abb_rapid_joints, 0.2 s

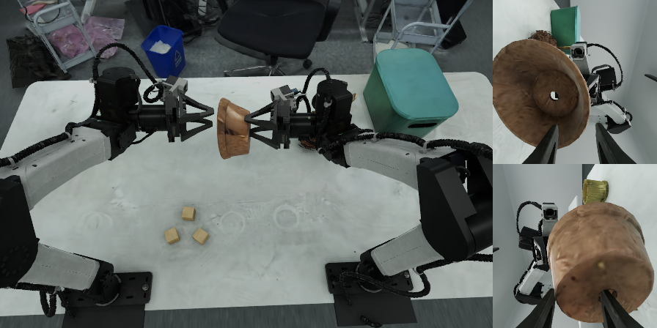R joints 20 92 46 29 -61 76, 318 -40 198, 14 98 -14, -4 -14 -99, 49. L joints -16 90 54 11 66 -68, 325 57 224, 10 -98 -17, 3 -17 99, 40. Camera -59 -8 728, 46 -3 -89, -4 -100 1
T_ROB_R: MoveAbsJ [19.9,91.7,45.7,28.7,-60.7,76.0], vmax, fine, tool0;
T_ROB_R: g_MoveTo 48.8;
T_ROB_L: MoveAbsJ [-15.7,89.9,54.2,10.8,66.0,-67.8], vmax, fine, tool0;
T_ROB_L: g_MoveTo 39.5;

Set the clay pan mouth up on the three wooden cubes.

T_ROB_R: MoveAbsJ [19.9,91.7,45.7,28.7,-60.6,76.0], vmax, fine, tool0;
T_ROB_R: g_MoveTo 6.7;
T_ROB_L: MoveAbsJ [-18.1,92.2,55.8,16.8,62.1,-71.3], vmax, fine, tool0;
T_ROB_L: g_MoveTo 40.0;
